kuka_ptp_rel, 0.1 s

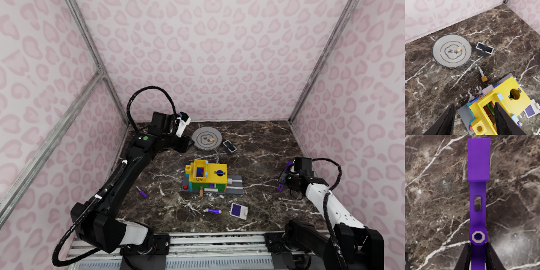R joints -10 60 31 -29 -2 24, 255 -343 74, 50 -6 -86, -48 -85 -22, 15. L joints -21 78 81 -47 18 3, 335 122 290, 52 -53 -67, -58 -80 18, 49. Camera -140 64 874, 66 -1 -75, -2 -100 0

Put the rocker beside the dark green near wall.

R: PTP_REL {A1 2.46, A2 1.75, A3 0.60, A4 5.02, A5 -1.66, A6 -1.75}
R: GRIP(0.0)
L: PTP_REL {A1 -2.97, A2 0.05, A3 1.37, A4 1.70, A5 -2.07, A6 -2.01}
L: GRIP(49.9)
